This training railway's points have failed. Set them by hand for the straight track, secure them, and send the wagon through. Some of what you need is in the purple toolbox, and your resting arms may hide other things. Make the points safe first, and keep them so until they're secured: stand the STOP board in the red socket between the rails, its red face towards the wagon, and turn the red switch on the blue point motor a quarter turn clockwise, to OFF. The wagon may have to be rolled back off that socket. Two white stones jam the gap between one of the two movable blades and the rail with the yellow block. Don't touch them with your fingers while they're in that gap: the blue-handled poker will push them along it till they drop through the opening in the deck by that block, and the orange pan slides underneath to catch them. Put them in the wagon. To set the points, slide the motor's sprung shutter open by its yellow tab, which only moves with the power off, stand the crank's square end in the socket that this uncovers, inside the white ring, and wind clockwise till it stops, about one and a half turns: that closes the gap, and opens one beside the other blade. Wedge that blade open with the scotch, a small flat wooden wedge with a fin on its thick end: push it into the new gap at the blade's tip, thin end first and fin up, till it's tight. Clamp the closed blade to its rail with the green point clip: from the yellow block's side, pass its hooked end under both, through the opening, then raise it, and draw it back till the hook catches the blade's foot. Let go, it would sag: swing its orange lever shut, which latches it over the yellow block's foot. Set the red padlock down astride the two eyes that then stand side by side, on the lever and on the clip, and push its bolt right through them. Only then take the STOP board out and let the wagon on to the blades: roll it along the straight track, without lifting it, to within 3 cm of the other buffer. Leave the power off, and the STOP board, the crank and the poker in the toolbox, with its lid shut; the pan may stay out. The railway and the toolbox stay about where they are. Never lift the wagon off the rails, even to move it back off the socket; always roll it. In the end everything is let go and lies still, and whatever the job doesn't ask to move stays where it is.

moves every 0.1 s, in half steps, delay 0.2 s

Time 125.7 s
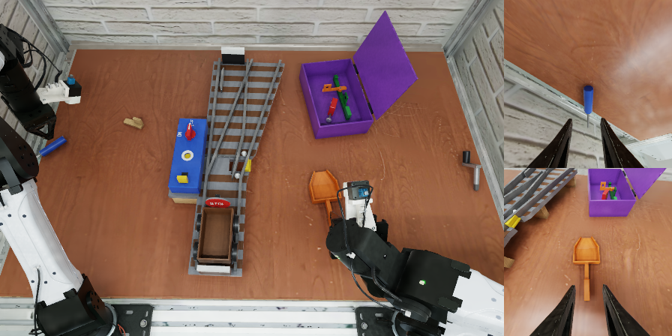C564 R553662303492566574599498512038 L384666356489598486571498430038

R493556502500498503500 L498548496
R497562498 L495536506
R494536501 L490512515510502503500
R492524504503498505500 L492508517510502503500
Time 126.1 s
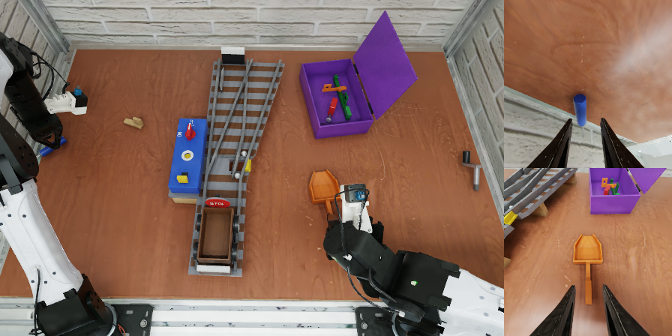C564 R553667304492566575599499512038 L385673353491598481571493430038

R493522502503498505500 L492508514510502503500
R498530499 L495512509508502503500
R500524497 L497504508506502502500
R500520500 L496498512508502503500
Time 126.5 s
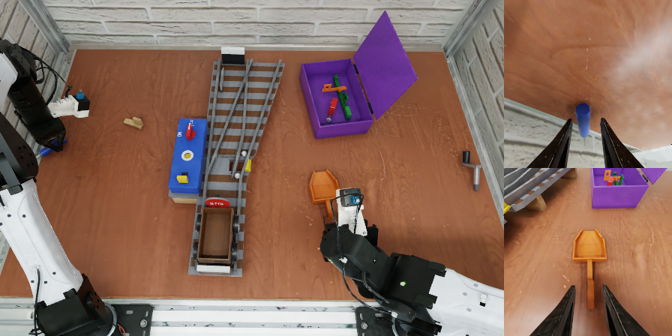C564 R552671304491565575599500513038 L384677354490598483571495430038

R501520498 L496500512508502503500
R502526497 L496504512508502503500
R502528497 L496510512508500503500
R502524497 L496512512508500503500
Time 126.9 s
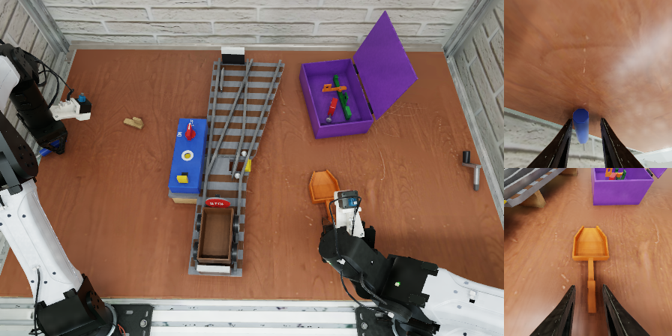C564 R551674304490565575599500513038 L384679353490598482571494430038

R502516497 L496512512506502502500
R502510497 L496512512506502502500
R504508498 L497512510506502502500
R505510497 L497512510506500502500
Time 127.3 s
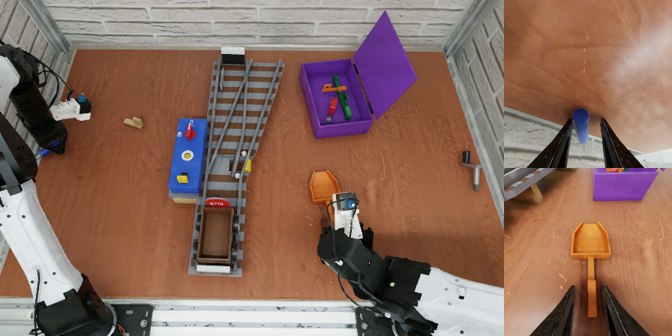C564 R551676304490565575599500513038 L384679353490598483571495430038

R507512495 L497512510
R508512493 L497512510
R508512493 L497512510
R508512493 L497512510
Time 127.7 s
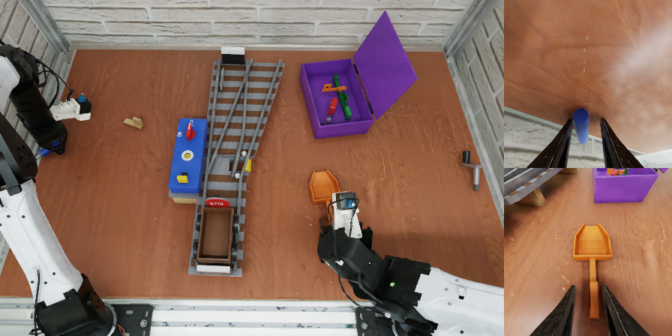C564 R551676305489565576599501513038 L384679353490598483571495430038

R509514492 L497512510
R508512493 L497512510
R509512495 L495512509
R511512493 L497512510
R509514492 L497512510
R509512492 L497512510
R511510493 L497512510
R512510494 L497512510
R511510493 L497512510
R512512491 L497512510
R512514491497498495500 L498512509
R512514491497500495500 L498512509
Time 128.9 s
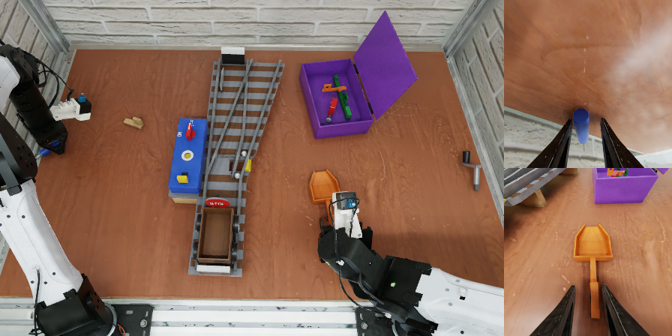C564 R551676305489564576599502513038 L384679353490598483571495430038

R512514491497500495500 L498512509
R512514491497500495500 L498512509
R513514493497500495500 L498512509
R513514493497500495500 L498510509
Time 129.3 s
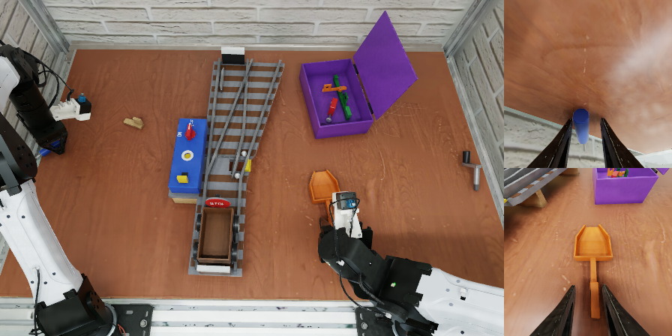C564 R550675305488564576599502514038 L384679353490598483571496430038

R512514491497500495500 L498510509
R512514491495500496500 L498512509
R512514491495500496500 L498512509
R512514491497500495500 L498512509
R512514491497500495500 L498512509
R512514491497500495500 L498512509
R513514493497500495500 L498512509
R513514493497500495500 L498510509
R513514493497500495500 L497510508
R512514491497500495500 L498510509
R512514491497500495500 L498510509
R511512493 L497510508
R511510493 L498510509
R511510493 L498510509
R511510493 L498510509
R509510495 L498510509
R509510495 L498510509
R508508496 L498508509
R507508495 L498510509
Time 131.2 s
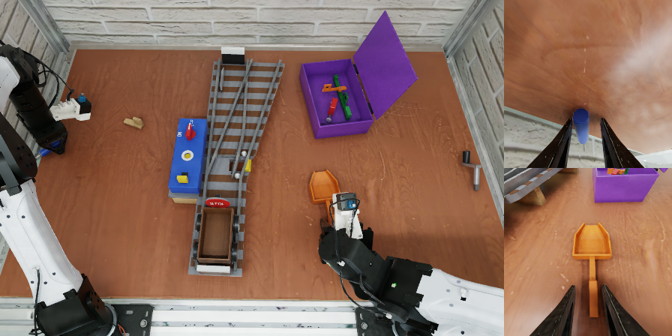C564 R551676304489565575599501514038 L384679353490598483571496430038

R507508495 L497510508
R507508495 L497510508
R508508496 L498508509
R507506498 L498510509
R507506498 L498510509
R505506497 L497510508
R505506497 L498508509
R505506497 L498508509
R505506497 L498510509
R505506497 L498510509
R505506497 L498508509
R505506497 L498510509
R504504498 L498510509
L498510509
L498510509
L498508509
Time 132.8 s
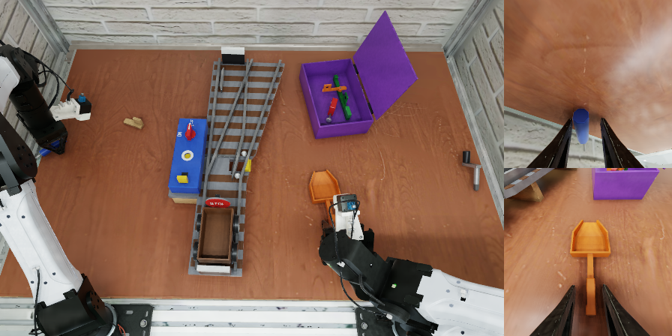C564 R552677304490565575599500514038 L384679353490598483571496430038

R500500500500500500462 L498510509504500501461
R500500500500500500462 L498510509504502501461
R500500500500500500486 L502508501501500498483
R500500500500500500490 L504508498500500497484
R500500500500500500490 L504508498500500497484
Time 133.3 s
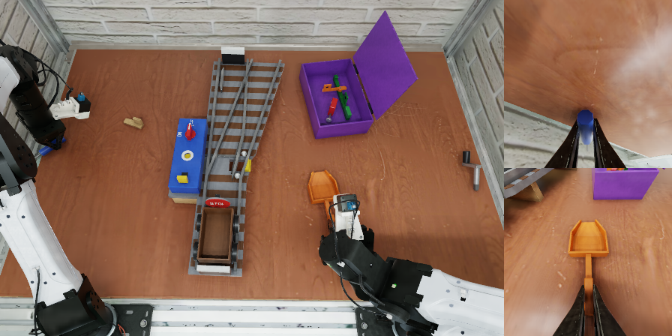C564 R552677304490565575599500514011 L383679355487598486571499430016

R500500500500500500490 L503508500
L504508498
L504508498
L503508500
L503508500
L503508500
L503508500
L503508500
L503508500
L503508500
L503508500
L503508500
L503506500
L503508500
R496492505500498500490 L513478500506502489490
R494486511500494500490 L520450500512504481490
R490478515500492500490 L530422501517504475490
R487478513500492500490 L530422501517504478490
R480478515500482503490 L542398502520504478490
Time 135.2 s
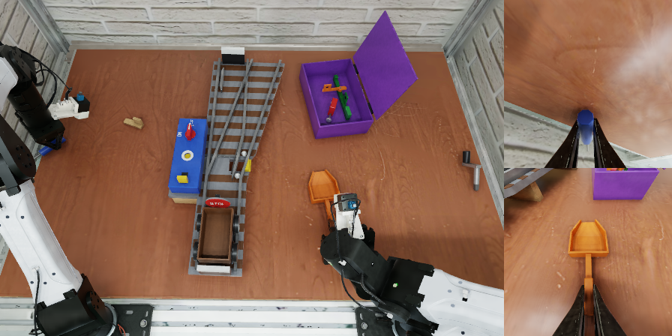C564 R552677304490566575599500514011 L383679355489598486571498429016

R477480520502474504490 L546374503525506479490
R476482524502466504490 L549354503529506477490
R472484516503470505490 L536368503525504484490
R468488515505464504490 L546376500528504481490
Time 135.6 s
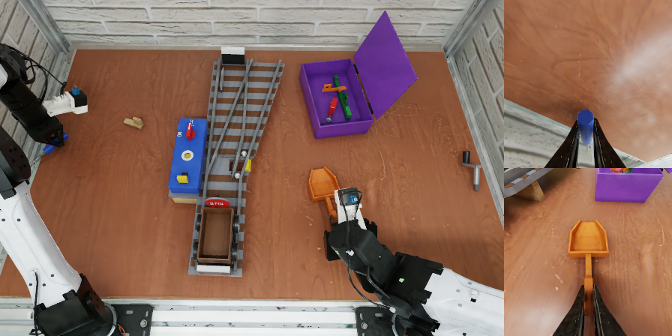C564 R553676306486567573598499520011 L388674355504600492570491429016

R465486518506460505490 L561382497530504478490
R467486522505460507490 L571386495530504475490
R465486521507456508490 L579386494531506474490
R461484520507452508490 L587390497534506473490
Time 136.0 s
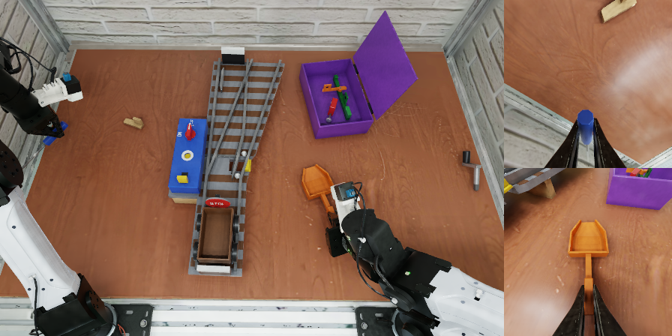C564 R552676308477568569595499532011 L394663355515599501568491427016

R460484519508452506490 L592398496531506474490
R457484519508450506490 L594396500534506473490
R454482520507448508490 L597394506537506473490
R456480524507448508490 L596396504537504473490
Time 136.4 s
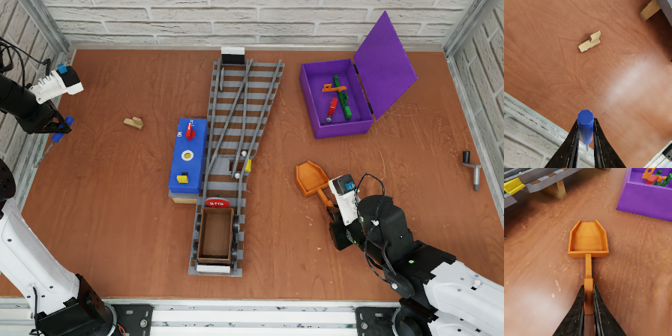C564 R551676312466568565589499546011 L404654352529595511566488426016

R456480524507448508490 L596394504538504471490
R458486518505448507490 L597392506539504470490
R458486515505450507490 L596394504536504470490
R458486518505450507490 L597394503538502469490
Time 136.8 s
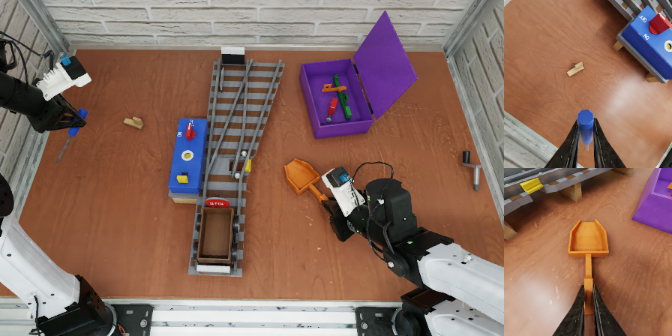C564 R549676316456568559580500560011 L414648352540590519563488424016

R460486519505450507490 L598392501538502469490
R463486521503452505490 L595394499538502469490
R463486521503452505490 L596390502538504469490
R463488521503450505490 L596390502539504467490
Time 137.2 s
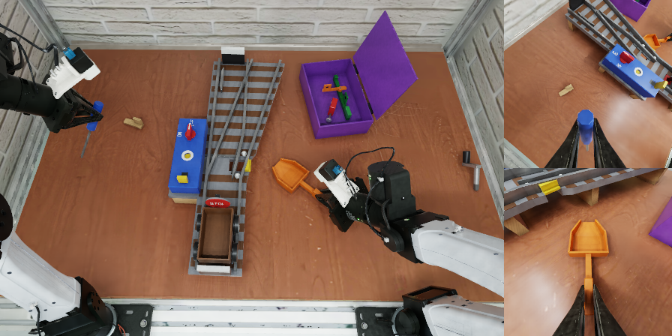C564 R545676320444568547565501576011 L428640351554579529561488421016

R464488520502452507490 L594392500539504467490
R465490518502452507490 L598394498539504467490
R463490514501452508490 L600394500540504465490
R466490511501456508490 L594398500539504467490
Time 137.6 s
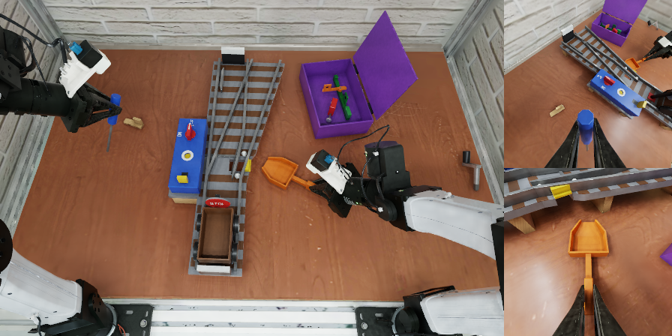C564 R542676325436568535548500587011 L441633350565567536558488420016

R463492509499458507490 L596402502538502471490
R461492507498460509490 L597404503535502474490
R457494509498460509490 L601406501533502478490
R466494501498470509490 L574410503529500482490
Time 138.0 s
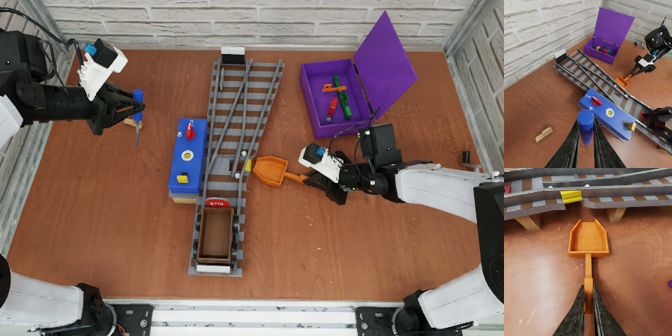C564 R539676329431568525533499594011 L453629349572556541556488418016

R458496498495474509490 L572416503531498484490
R445498495494476508490 L574422503531496484490
R432498505494474508490 L587426500531496484490
R448498502495480506490 L569424503530496488490
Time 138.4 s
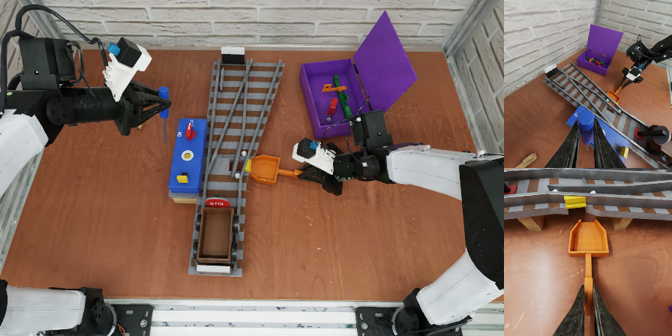C564 R534676333428568515520499598011 L467626348578546542553487416017

R456502498495484506490 L564418510532494485490
R460504496495486506490 L567416509534492483490
R453508498495486506490 L582420503535494482490
R461508497493488505490 L567416502532494485490
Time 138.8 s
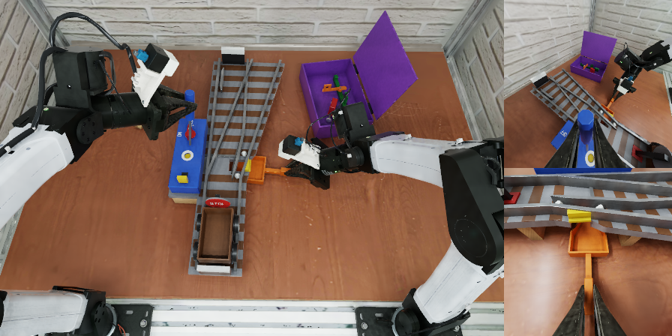C564 R527676335427567509511498599011 L480626347580541543551488415017

R475506496493492505490 L563416507533492480490
R487506494492494504490 L568420511535492479490
R491504493493496502490 L577430510533492478490
R491504493493496502490 L566430506529494480490
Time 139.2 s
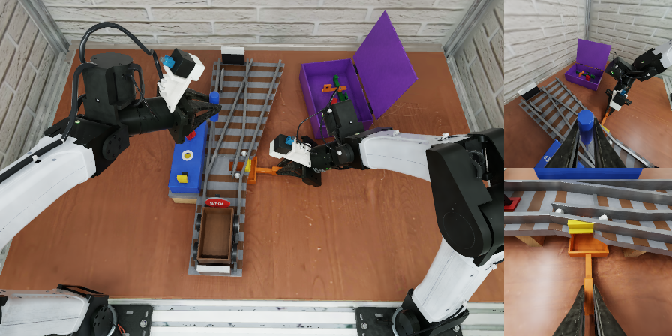C564 R523677335425566506507498600011 L491625346583535544550490414017

R491504493495496503490 L543446513526492483490
R491504493495496503490 L524454514525490484490
R491504493495496503490 L521464512524492486490
R491504493495496503490 L519458508520494488490
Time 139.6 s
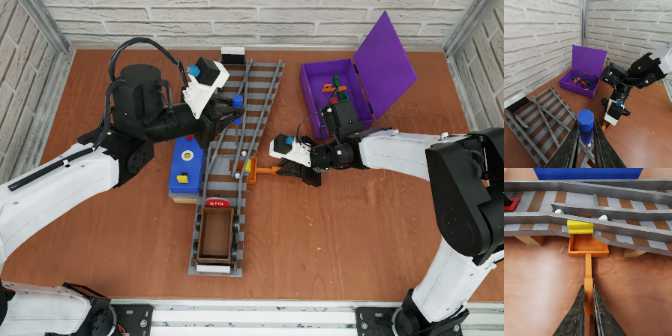C564 R522677336425566506507499600011 L501627345584529545549492413017

R491504493495496503490 L515450507521494486490
R492504494495496503490 L511444509523494487490
R493504492 L508448506520496488490
R497502495 L509452507519496489490
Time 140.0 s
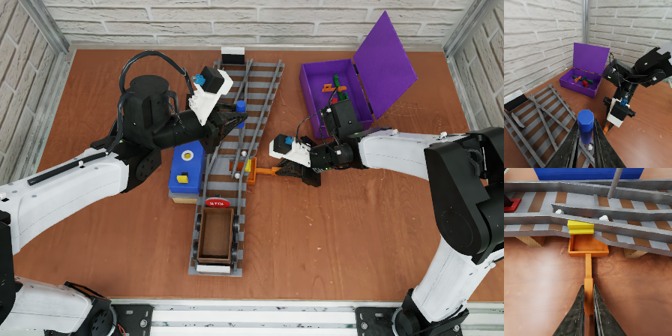C564 R522677335425566505506500600011 L502632346584529547551493414017

R497502495 L509454505519496489490
R497502495 L509454505519496489490
R497502495 L509454505519498489490
R498502496 L511450506519498489490
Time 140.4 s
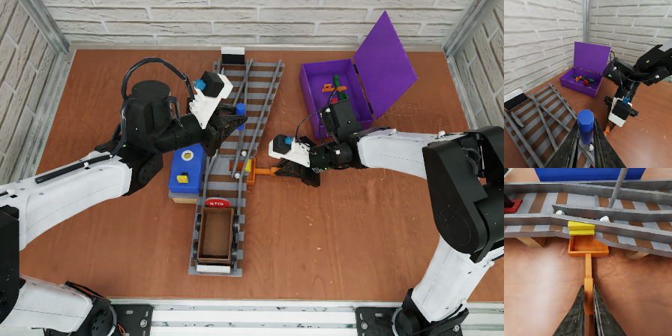C564 R522677335424565504506500600011 L502634346583528548551493414017

R498502496 L509450505516498490490
R498502496 L508450503515498491490
R498502496 L509450502513498493490
R499502494 L509450502513498493490
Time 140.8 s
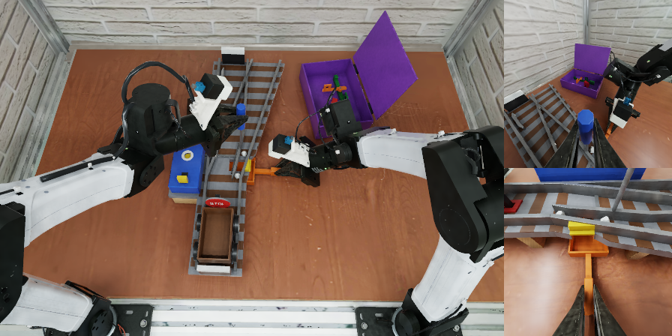C564 R522677335424565504506500600011 L502634346584526548551495414017

R499502494 L509450502513498493490
R499502494 L509450502513498493490
R499502494 L509450502513498493490
R499502494 L509450502513498493490
R501502496 L506452502512498491490
L503452505512498491490
L501456506511498493490
L499458504511498493490
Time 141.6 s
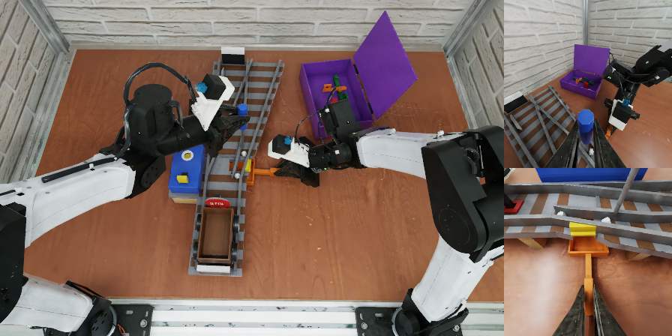C564 R521677335424565504505500600011 L503634346584525549551495414017

L500460503509498495490
L500460503509498495490
L500460503509498495490
L500460503509498495490
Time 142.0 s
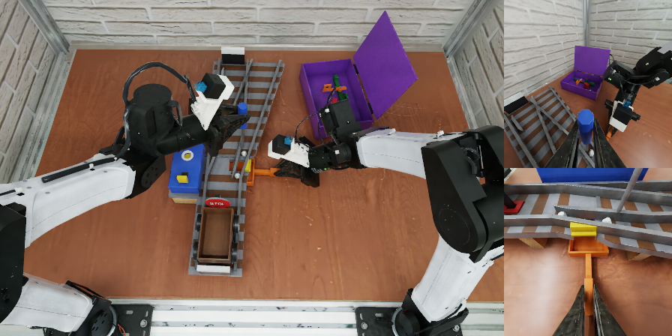C564 R521677335424565503505501600011 L503633346584524549551495414017

L500460503509500495490
L502460501509500495490
L502460501509500495490
L502460501509500495490
L502460501509500495490
L504468501511500496490
L506478502511500496490
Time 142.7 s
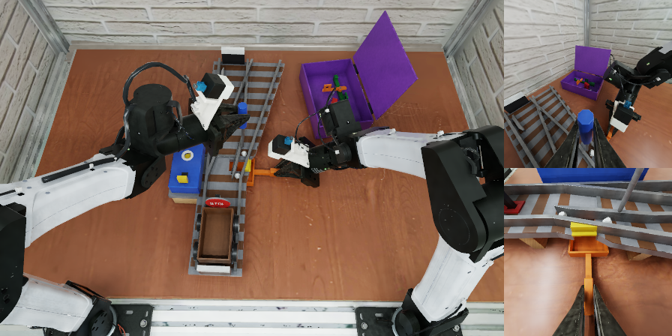C564 R521677335424565503505501600011 L503633346583524549552495415017

L510492503511500496490
L509504505510500497490
L508512503
L503528502
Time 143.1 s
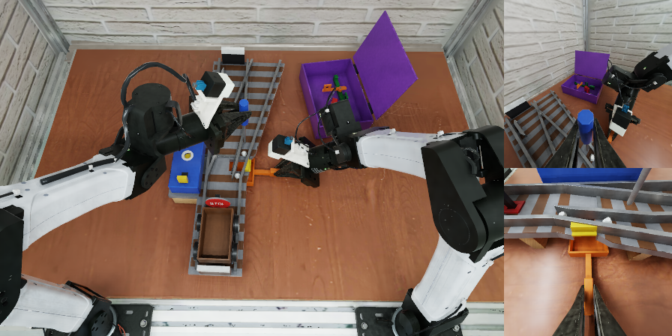C564 R521677335424565503505501600011 L504630346584520550551498414017

L502538501
L500540500
L500542500
L500540500
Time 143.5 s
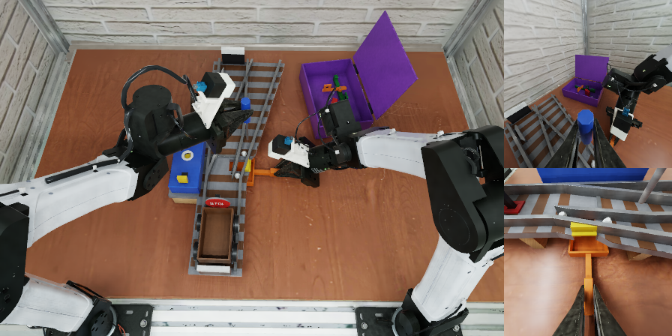C564 R521677335424565503505501600011 L505630346584517551551500414017

L500538500
L500534500
L498528499
L498526499
